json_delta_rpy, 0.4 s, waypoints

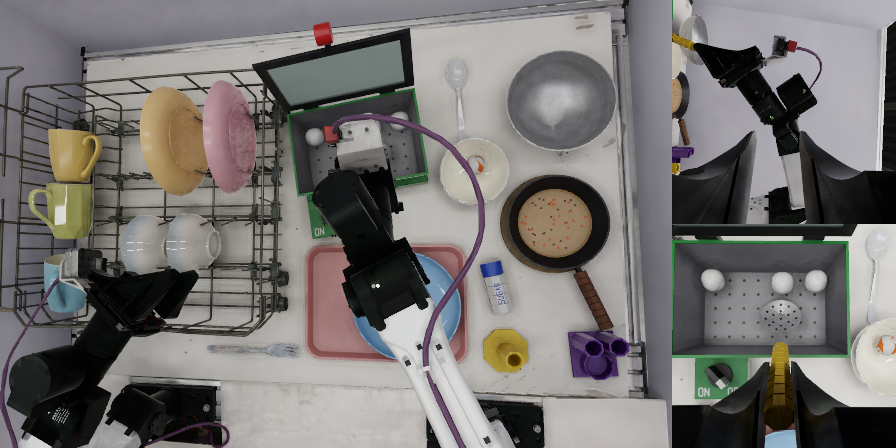R 419 -128 206, 77 11 -63, 15 -99 0, 16. L 269 112 339, 80 -60 2, 7 12 99, 33. Camera 288 -206 876, 8 19 -98, 0 -98 -19

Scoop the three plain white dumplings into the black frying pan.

{"right": {"position": {"x": 2.0, "y": 0.0, "z": -4.0}, "rotation": {"roll": 0.4, "pitch": -0.6, "yaw": -0.2}, "grip": 0.00}, "left": {"position": {"x": 0.1, "y": 0.7, "z": 0.0}, "rotation": {"roll": -0.1, "pitch": -0.2, "yaw": 0.1}}}
